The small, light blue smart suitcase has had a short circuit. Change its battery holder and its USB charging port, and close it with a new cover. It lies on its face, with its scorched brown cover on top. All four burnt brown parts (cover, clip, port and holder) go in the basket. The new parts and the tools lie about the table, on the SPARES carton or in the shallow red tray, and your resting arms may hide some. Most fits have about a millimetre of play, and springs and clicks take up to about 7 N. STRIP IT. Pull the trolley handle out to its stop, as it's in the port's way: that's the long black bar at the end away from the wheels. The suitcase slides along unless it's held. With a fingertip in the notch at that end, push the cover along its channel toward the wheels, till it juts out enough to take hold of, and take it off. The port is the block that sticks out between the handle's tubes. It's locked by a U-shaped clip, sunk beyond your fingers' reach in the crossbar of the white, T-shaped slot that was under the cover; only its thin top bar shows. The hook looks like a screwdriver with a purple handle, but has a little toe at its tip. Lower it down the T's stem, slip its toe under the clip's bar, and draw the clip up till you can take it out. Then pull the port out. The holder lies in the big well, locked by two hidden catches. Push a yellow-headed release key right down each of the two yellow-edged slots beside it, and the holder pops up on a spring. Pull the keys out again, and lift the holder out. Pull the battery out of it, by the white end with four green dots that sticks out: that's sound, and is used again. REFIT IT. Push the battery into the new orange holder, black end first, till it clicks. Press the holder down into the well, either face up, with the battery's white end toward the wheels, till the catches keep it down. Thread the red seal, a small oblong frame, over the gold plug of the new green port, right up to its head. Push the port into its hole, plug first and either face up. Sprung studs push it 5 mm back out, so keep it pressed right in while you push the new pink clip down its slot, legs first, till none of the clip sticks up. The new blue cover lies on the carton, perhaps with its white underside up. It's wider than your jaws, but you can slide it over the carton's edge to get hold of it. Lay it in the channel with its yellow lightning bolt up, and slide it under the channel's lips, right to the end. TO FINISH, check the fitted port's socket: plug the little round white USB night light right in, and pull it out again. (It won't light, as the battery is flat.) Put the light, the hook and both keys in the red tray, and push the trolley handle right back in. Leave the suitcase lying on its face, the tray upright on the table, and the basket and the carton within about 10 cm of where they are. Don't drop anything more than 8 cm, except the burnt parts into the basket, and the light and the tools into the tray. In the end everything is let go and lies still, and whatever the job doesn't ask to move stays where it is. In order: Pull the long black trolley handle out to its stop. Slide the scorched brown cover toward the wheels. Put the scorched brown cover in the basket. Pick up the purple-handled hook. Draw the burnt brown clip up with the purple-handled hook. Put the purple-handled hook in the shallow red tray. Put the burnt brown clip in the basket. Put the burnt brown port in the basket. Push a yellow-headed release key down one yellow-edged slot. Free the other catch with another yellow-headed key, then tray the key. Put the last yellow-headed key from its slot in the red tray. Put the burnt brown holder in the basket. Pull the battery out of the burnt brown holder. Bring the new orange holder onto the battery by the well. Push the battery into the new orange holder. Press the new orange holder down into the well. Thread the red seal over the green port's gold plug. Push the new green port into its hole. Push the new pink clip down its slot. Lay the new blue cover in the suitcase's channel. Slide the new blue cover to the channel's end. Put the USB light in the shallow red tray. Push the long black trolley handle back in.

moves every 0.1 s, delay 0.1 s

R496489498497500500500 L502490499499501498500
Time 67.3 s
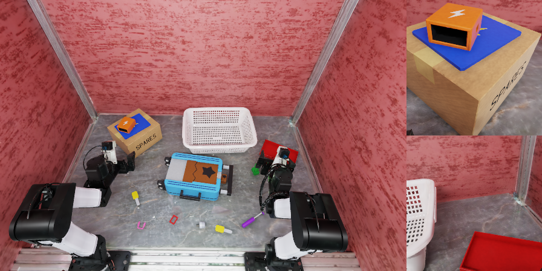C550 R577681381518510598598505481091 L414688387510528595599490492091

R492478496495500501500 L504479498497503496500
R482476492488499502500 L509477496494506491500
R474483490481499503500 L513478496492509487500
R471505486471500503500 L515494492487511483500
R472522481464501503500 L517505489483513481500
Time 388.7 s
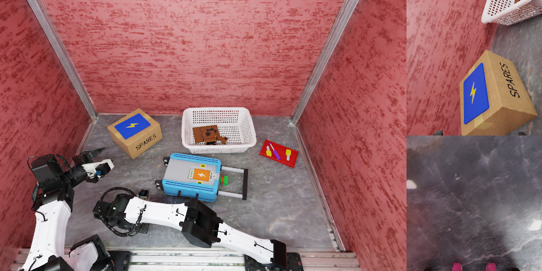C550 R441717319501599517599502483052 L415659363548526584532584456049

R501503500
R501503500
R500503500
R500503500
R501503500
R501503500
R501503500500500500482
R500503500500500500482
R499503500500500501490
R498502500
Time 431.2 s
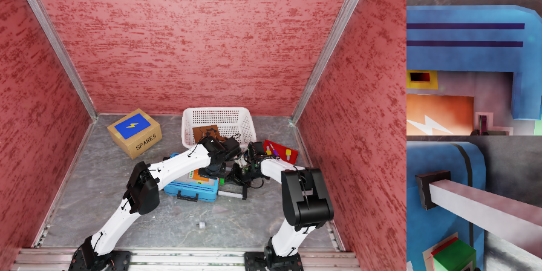C550 R526705362433573512572568487000 L510698364497597522599506485000

L500479498502500497500
L499480498502500497500
L500478498503500496531
L500475498504500495531
L502472497505500493521
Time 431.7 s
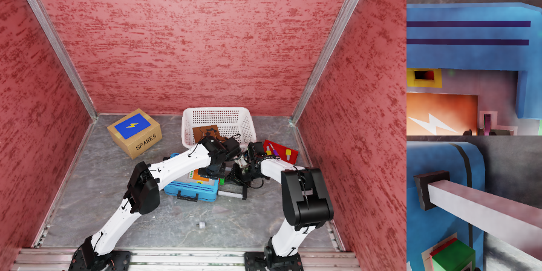C550 R526705362433573512572568487000 L507697364493597522598511486030

L511470494504502489500
L511468494505502489500
L510468496505501489500
L508470498504500491500
L507473499504500492500
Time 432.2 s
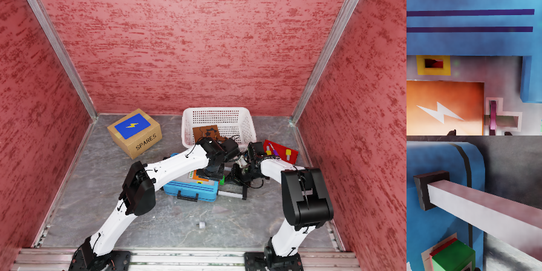C550 R526705362433573512572568487000 L508695363497597524599507484031

L506475500503500492500
L506475500503500492500
L505475499503500493500
L504477499503500494500
L503484499502500496500
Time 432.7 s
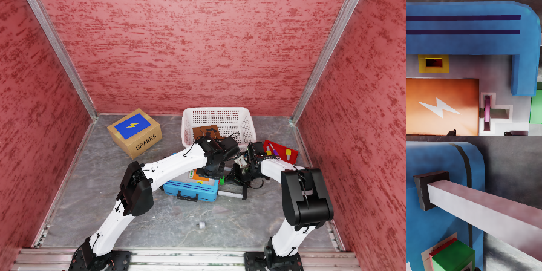C550 R526705362433573512572568487000 L509691363501597526599503484031

L502494499
L501502499
L501504500
L500503500
L500503501
L500503500
L500503500
L500503500
L500503500
L500503500
L500503500
L500503500
L500503501
L500502501
L500502501
L500502500
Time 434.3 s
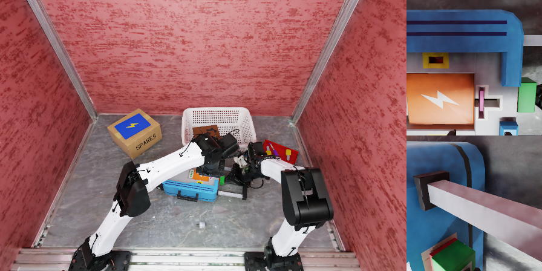C550 R526705362433573512572568487000 L510688363504596527599501484031

hold
hold
hold
L500508501501502498500
L501513502501504497500
L501513502501504496500
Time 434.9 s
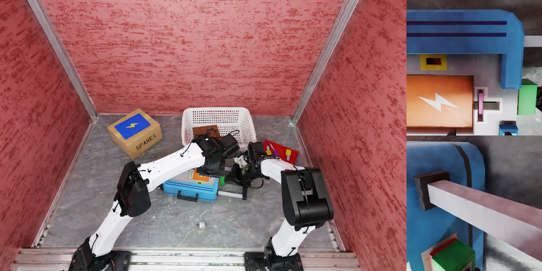C550 R526705362433573512572568487000 L509694362502597525599503484031

L505500505503504494500
L508491508504503493500
L507491507504502493500
L506493507503502494500
L506494507503501494500
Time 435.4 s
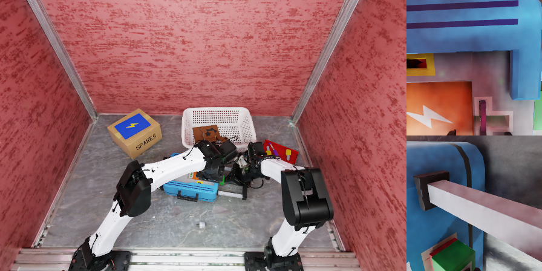C550 R526705362433573512572568487000 L509698362503597525598502481031

L506496508503501494500
L506499508503501494500
L506500508503501494500
L506500508503500495500
L506500508502500495500
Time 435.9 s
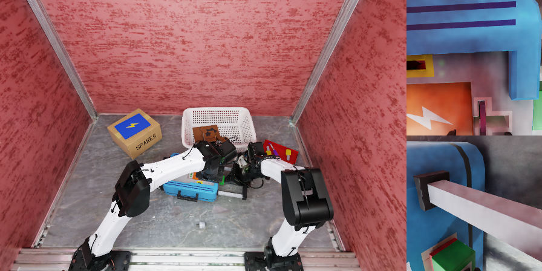C550 R526705362433573512572568487000 L509698362504597526598502480031

L506500508502500495500
L506500508502500495500
L506500508502500495500
L506500508502500495500
L506500508503500495500
L506500508503500496500
L506500508503500496500
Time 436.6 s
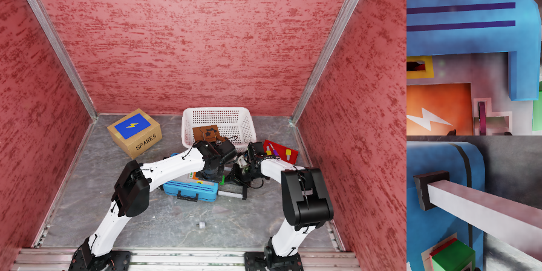C550 R526705362433573512572568487000 L509698362505597525598501480031

L506500508502500496470
L506500508502500496470
L502500505501500498487
L498500500
L496501497
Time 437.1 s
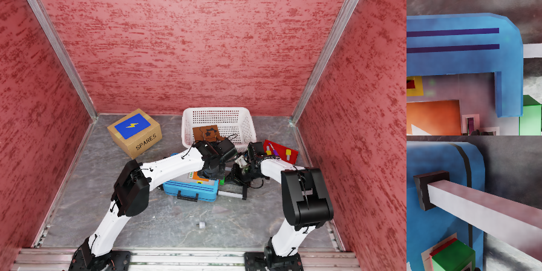C550 R526705362433573512572568487000 L512697365510595528598496480000

L496500496
L496500497
L496500497
L496500497
L497500498
L498500498
L498500498
L498500498
L498500498
L498500499
L498500499
L498500499
L498500499
L498500499
L498500499
L498500499
L498500499
L498499499
L498500499
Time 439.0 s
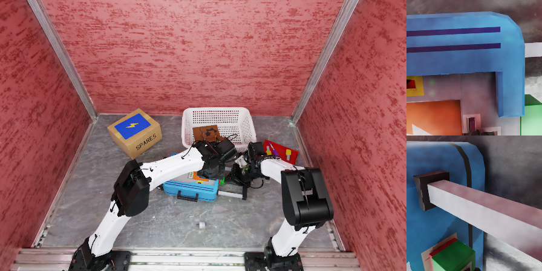C550 R526705362433573512572568487000 L512698365509596528598497480000

L499500499
hold
hold
L501500500501500499531
L501500500501500499531
